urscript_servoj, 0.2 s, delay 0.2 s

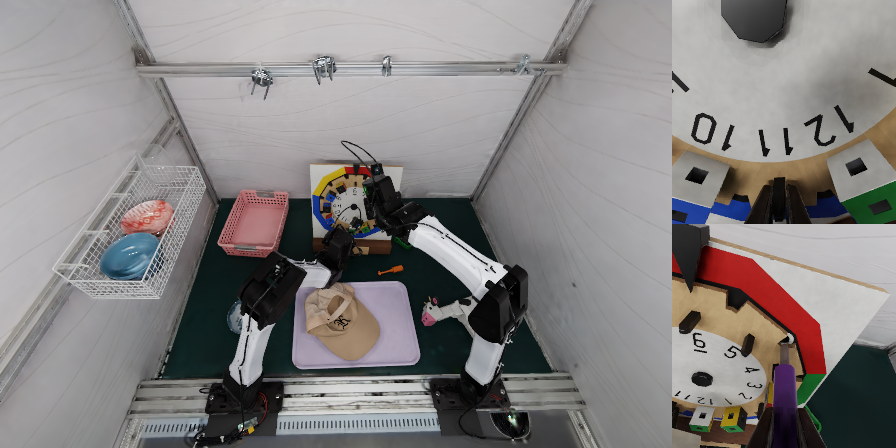R joints 40 106 104 -33 39 6, 471 -86 297, 87 -11 -47, 1 -97 25, 16. L joints -36 122 68 40 -33 29, 497 40 121, 97 -6 -23, -18 -81 -56, 7. Camera -121 64 881, 64 -1 -77, -2 -100 0
servoj([0.7042, 1.8586, 1.8100, -0.5802, 0.6740, 0.1033]) # right
rq_move(210) # right
servoj([-0.6292, 2.1317, 1.1819, 0.6999, -0.5789, 0.5082]) # left
rq_move(234) # left

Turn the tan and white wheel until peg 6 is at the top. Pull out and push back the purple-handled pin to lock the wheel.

servoj([0.7007, 1.8713, 1.8189, -0.5759, 0.6719, 0.0996]) # right
rq_move(250) # right
servoj([-0.6123, 2.1013, 1.1831, 0.6541, -0.5719, 0.5509]) # left
rq_move(255) # left
